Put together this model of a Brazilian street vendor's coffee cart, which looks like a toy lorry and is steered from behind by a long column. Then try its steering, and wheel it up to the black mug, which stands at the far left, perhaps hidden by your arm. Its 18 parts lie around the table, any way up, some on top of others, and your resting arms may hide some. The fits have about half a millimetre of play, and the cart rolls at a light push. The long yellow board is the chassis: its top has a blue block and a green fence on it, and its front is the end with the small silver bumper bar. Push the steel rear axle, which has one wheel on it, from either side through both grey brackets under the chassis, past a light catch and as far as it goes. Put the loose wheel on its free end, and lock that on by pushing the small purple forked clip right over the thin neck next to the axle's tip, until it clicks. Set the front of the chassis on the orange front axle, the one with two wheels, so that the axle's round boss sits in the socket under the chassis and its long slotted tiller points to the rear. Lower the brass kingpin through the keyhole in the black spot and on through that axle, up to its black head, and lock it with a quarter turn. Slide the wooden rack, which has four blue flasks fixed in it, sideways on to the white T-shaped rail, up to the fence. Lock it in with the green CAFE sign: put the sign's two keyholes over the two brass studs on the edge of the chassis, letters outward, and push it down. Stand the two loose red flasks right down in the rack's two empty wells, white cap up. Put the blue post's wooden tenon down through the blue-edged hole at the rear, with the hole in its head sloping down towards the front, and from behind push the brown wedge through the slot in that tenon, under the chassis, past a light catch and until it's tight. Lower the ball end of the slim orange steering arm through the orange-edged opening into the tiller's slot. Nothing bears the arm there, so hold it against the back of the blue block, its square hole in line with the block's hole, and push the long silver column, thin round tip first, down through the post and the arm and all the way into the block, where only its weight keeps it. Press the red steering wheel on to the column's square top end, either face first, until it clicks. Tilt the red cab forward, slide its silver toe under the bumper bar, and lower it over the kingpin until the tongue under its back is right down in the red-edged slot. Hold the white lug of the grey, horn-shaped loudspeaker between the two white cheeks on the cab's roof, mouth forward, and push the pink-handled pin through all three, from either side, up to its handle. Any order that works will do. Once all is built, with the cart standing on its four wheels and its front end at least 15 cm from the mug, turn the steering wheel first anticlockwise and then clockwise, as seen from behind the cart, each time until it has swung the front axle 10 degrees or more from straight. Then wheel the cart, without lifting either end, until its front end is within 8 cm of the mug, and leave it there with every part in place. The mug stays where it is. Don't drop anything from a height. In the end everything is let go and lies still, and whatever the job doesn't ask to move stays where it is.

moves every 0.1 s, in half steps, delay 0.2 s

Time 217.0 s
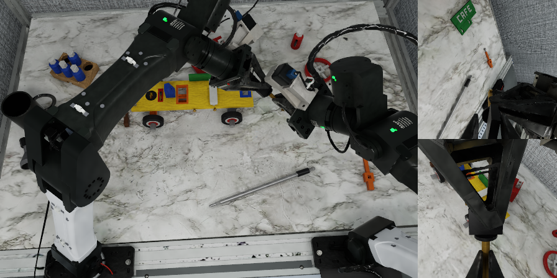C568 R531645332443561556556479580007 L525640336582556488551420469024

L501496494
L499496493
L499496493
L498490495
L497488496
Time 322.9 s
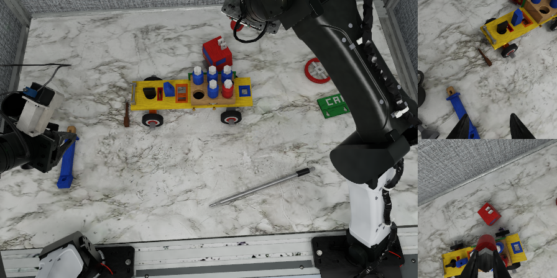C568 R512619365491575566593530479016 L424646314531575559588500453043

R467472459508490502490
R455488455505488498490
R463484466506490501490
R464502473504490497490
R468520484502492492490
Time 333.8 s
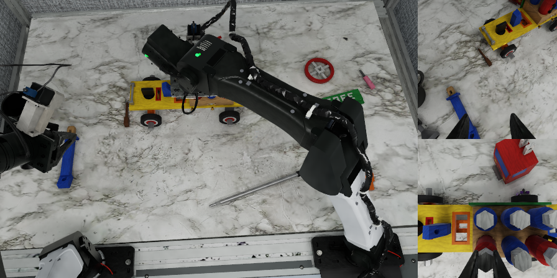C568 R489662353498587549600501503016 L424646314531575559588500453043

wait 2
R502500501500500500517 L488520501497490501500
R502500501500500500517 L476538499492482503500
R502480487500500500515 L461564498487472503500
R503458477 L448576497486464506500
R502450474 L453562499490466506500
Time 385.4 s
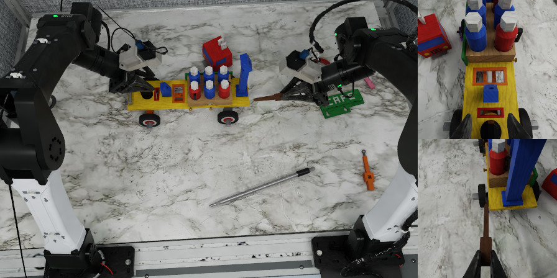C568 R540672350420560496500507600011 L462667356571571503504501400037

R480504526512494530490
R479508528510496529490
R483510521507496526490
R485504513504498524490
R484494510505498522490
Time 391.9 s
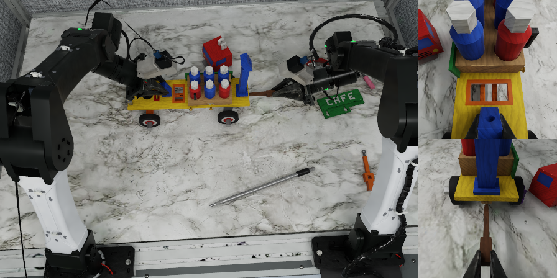C568 R537684359411545497496500600011 L469675356571571502504500400018

R498502499498500513490
R496502498497498519490
R496502498496500518490
R498506499493500514490
R498510499492500512490
R497510496491500509490
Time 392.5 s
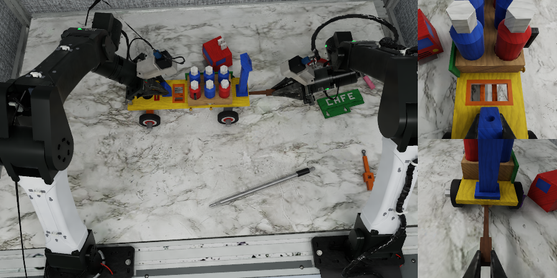C568 R537683359409542497495497600011 L469675356571571502504500400018

R498510499491502509490
R498510499491502509490
R498510499492502507490
R500506500494500504490
hold
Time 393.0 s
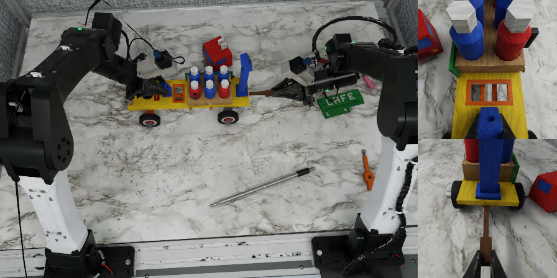C568 R537685358408539496495499600011 L469675356571571502504500400018

R501496503
hold
hold
hold
hold
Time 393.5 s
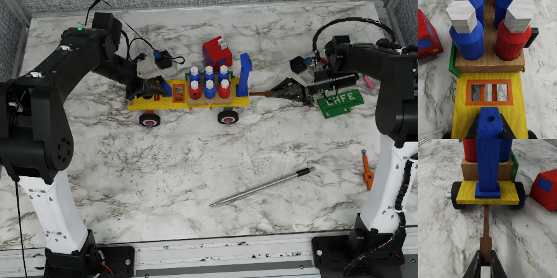C568 R537684358408538495495501600011 L469675356571571502504500400018

R497498501502500501490
R495498502501502503490
R493498501
R488500501500502504490
R490500497
R493502496
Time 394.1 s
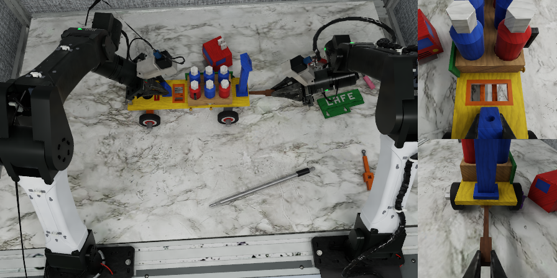C568 R537684359407537496496500600011 L469675356571571502504500400018

R494502495
R494502495
R494502495
R495502493
R496500496
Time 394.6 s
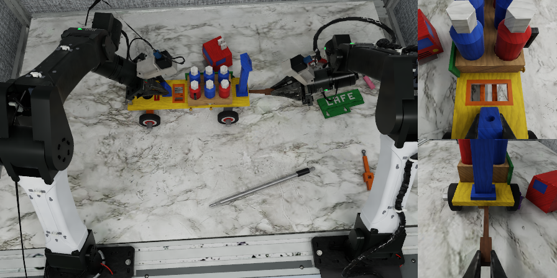C568 R537684360407536497497500600011 L469675356571571502504500400018

R496498496
R496496500
R498496499
R500494500
R500494500
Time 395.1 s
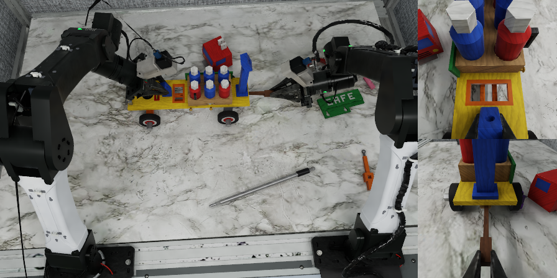C568 R536685359407536497497501600011 L469675356571571502504500400018

R500494500
R500494500
R500494500
R500496500
R500496500
R500496500
R500496500
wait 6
R498502499501500498490
hold
R497502501500498496490
hold
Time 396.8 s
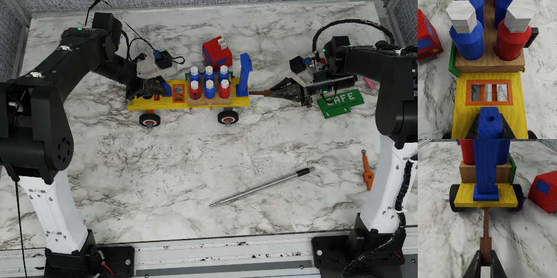C568 R536685359407536497497501600011 L469675356571571502504500400018

hold
R500500504501500494490
R500500504502500492490
R500502504502500492490
R497502505503500495490
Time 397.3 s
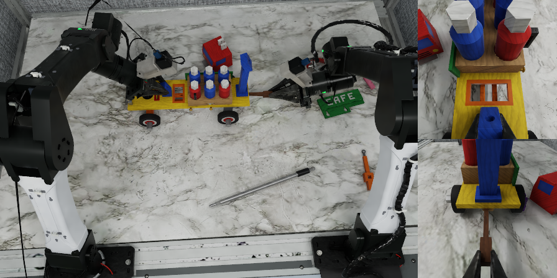C568 R535685358407536496496501600011 L469675356571571502504500400018

R497502505
R496502504
R494502504
R492502503
R492502503
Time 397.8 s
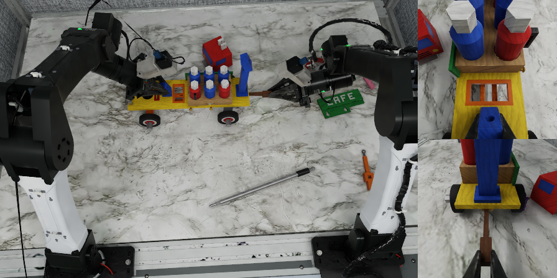C568 R535684358408538496496502600011 L469675356571571502504500400018

R493502501
R494504499
R496504498
R497506496
R499506497
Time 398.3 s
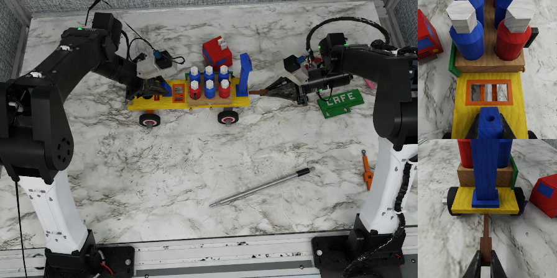C568 R533684359408538496496501600011 L469675356571571502504500400018

R499506497
R499506497
R499506497
R499506497
R499506497
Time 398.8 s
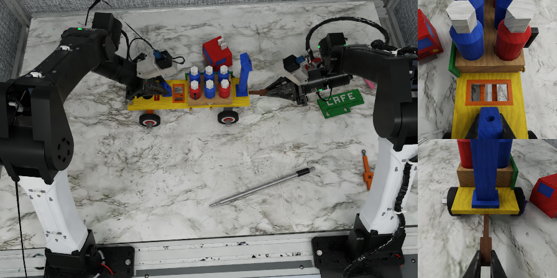C568 R533684359408538496496500600011 L469675356571571502504500400018

R501504498
R501504498
R501504498
hold
R501504498
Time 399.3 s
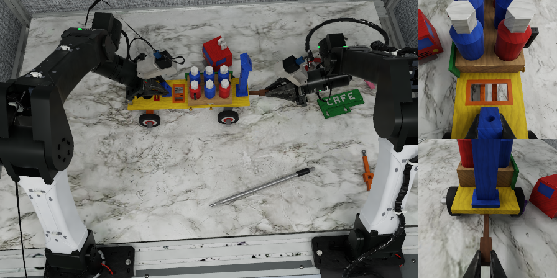C568 R533684359408538497496500600011 L469675356571571502504500400018

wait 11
R494502499
R489500499
R487500500
R482500500
R478500500
R478500500
R475498501
R477498502
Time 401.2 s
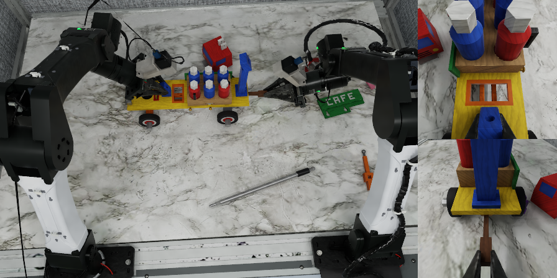C568 R531685359407538496496502600011 L469675356571571502504500400018

R479498503
R477500502
R477500502
R479500501
R479500503
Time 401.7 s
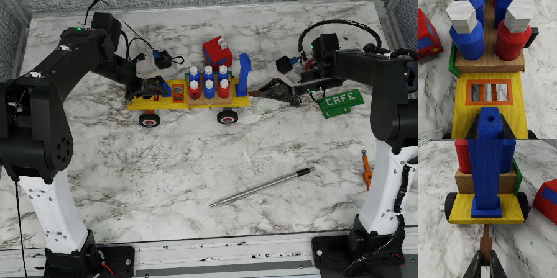C568 R528684358407537496496502600011 L469675356571571502504500400018

R477502502
R481502502
R477502502506498496490
R470502501506498496490
R470502501506496496490
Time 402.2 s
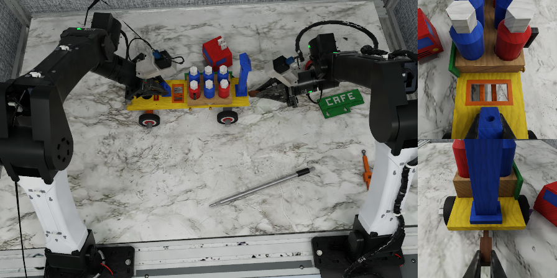C568 R527684358407537496497503600011 L469675356571571502504499400018

R466502501506496496490
R462502499506496496490 L504502500
R462502499506496496490 L505500498
R461502498506496496490 L509500500
R456504498506496496490 L512500499
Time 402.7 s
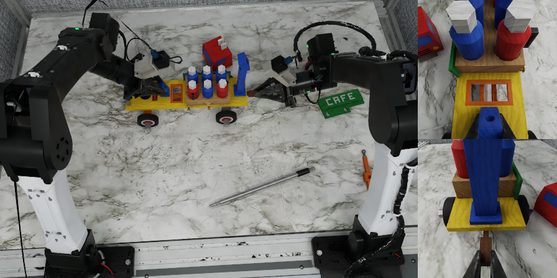C568 R525684358407537497498503600011 L468675356571571502504499400018

R456504498507494495490 L512500499
R454502497507494495490 L513500500
R450504497507494495490 L516500499
R452504498507494495490 L518500500
R448504497507494495490 L521500499
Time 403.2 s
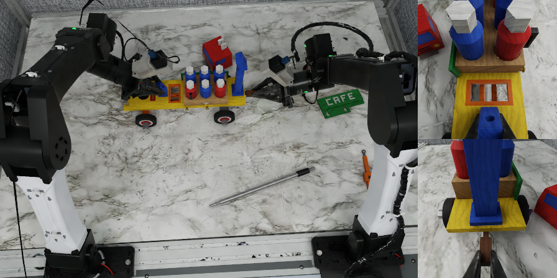C568 R524684359407536497499504600011 L466675356571571503505499400018

R500500500500500500490 L523502498
R500500500 L525500499
L525500499
R493500501 L522502500
R489500499 L519502498
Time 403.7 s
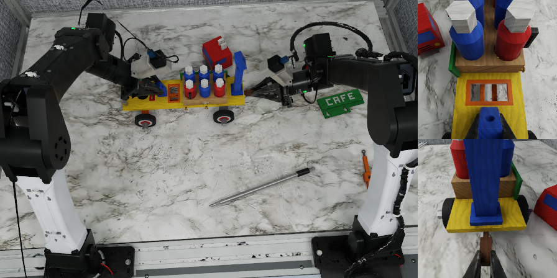C568 R524684359407537498499504600011 L467675356571571503505499400018

R488500501 L519500498
R488500501 L519500498
R488498501 L519502498
R488498501504496500490 L519502498
R487498503504496500490 L519502498
R486498502504494500490 L519502498
R483498503504494500490 L517502497
R482498505506492501490 L517502497
R480498504506492501490 L516502499
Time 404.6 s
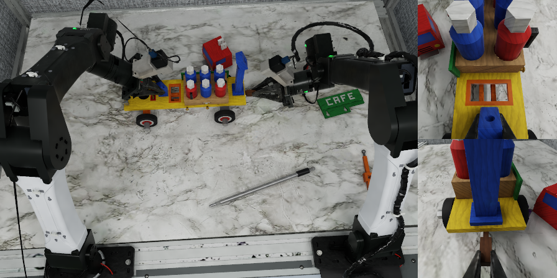C568 R524684359407537498499503600011 L467675356571571503505499400018

R478498505505492503490 L516500499
R476498504505492503490 L516502499
R471498504505490503490 L516502499
R467498504505492503490 L516502499
R461498503505492503490 L516502499
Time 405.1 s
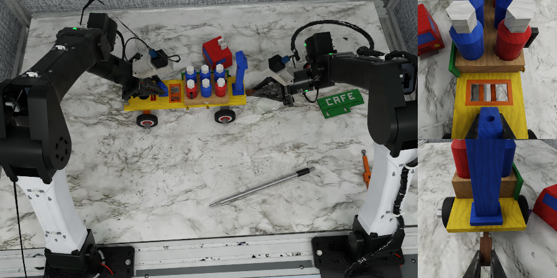C568 R524684359407538497498502600011 L467675356571571503506498400018

R454500502507492504490 L516502499
R451500500505492503490 L516502499
R446500500507492504490 L516502499
R444500497507490504490 L519502498504504502490
R440500495507490504490 L521502497504506502490
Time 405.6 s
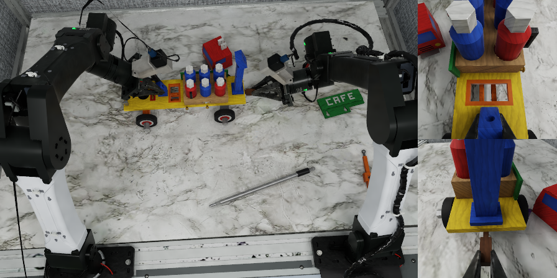C568 R524684360408538497498503600011 L466675357571571503506498400018

R436500493505490503490 L524502496504506502490
R433500491504490504490 L525502495504506502490
R431500490504490504490 L530502495504506502490
R429500489505490503490 L531502495504506502490
R426500488505490503490 L534502495504508502490
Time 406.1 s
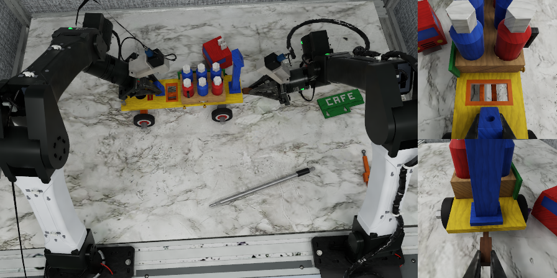C568 R522684361407538498499503600011 L464675357571571504507498400018

R424498487505488503490 L537502494502508501490
R420498485505488503490 L539502493502508501490
R425498485505488503490 L544502493502508501490
R428498482505488503490 L546502492503508499490
R500500500500500500490 L547502490503510499490
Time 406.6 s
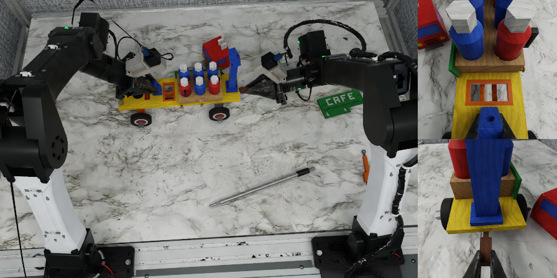C568 R520684361407538499500503600011 L463675357570571505508498400018

L549502491503510499490
R495500497 L549502491503510499490
R487500498 L541502489501508498490
R481498497 L535502488501508498490
R480498499 L535502488501508498490
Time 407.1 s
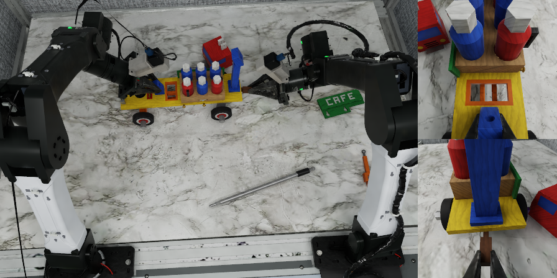C568 R522684361407537500501502600011 L465675358570571505508499400018

R480498499 L533502487500508500490
R481498497 L533502487501508498490
R483498498 L533502487501508498490
R482498500500496500490 L533502487500508500490
R482498500502494501490 L533502487500508500490
R481496502502494501490 L533502487501508498490
R479496501502492501490 L531502487501508498490
R477496502502492501490 L529502487501508498490
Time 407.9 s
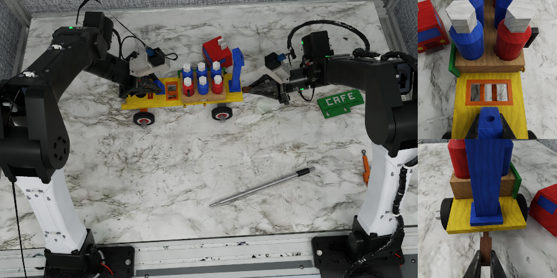C568 R522684361407538500501502600011 L465675358570571505508499400018

R477496502501492503490 L529502487501508498490
R477498502501490503490 L529502487501508498490
R475498501501490503490 L529504487503510499490
R475498501503490504490 L529504487503510499490
R476498499503490504490 L528504489503510499490
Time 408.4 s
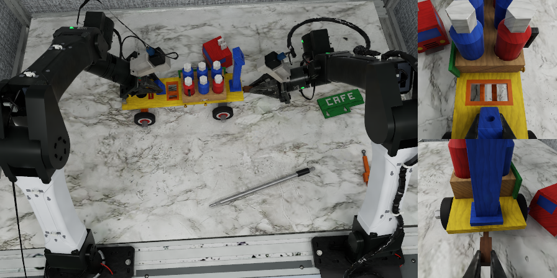C568 R523684362408539498499502600011 L465675358570571505509498400018

R475498501503490504490 L528504489503510499490
R475498501503490504490 L528504489504510500490
R475498501504490504490 L528504489504510500490
R475498501504488504490 L528504489504512500490
R475500501504488504490 L528504489504512500490
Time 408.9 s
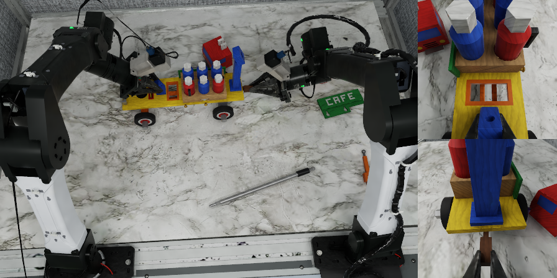C568 R523684362408539497498503600011 L465675358570571505509498400018

R473500500504488504490 L528504489504512500490
R473500500506488505490 L528504489504512500490
R473500500506490505490 L528504489504512500490
R473500500506488505490 L528504489504512500490
R473498500505488507490 L528504489504512500490
